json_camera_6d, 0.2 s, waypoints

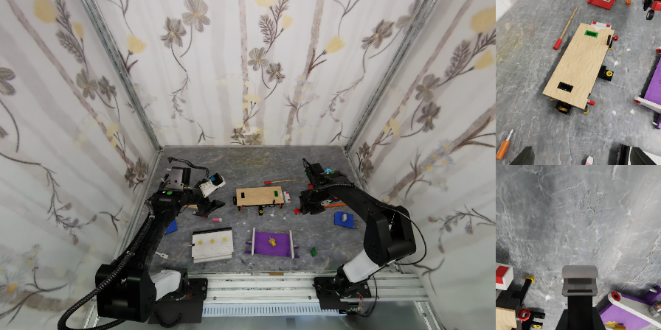R 243 199 877, -21 62 75, 32 77 -55, 15. L -115 123 794, 67 12 74, 44 74 -51, 73. Camera 893, 1 -64 -77
{"right": {"position": [0.243, 0.199, 0.877], "rotation": [0.925, -0.120, 0.361, 0.315, 0.773, -0.550], "gripper": 0.015}, "left": {"position": [-0.115, 0.123, 0.794], "rotation": [0.602, -0.666, -0.440, 0.439, 0.737, -0.515], "gripper": 0.073}}

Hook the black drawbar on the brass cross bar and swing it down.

{"right": {"position": [0.170, 0.166, 0.852], "rotation": [0.774, 0.005, 0.634, 0.377, 0.800, -0.466], "gripper": 0.000}, "left": {"position": [-0.064, 0.107, 0.752], "rotation": [0.740, -0.600, -0.303, 0.475, 0.786, -0.396], "gripper": 0.056}}
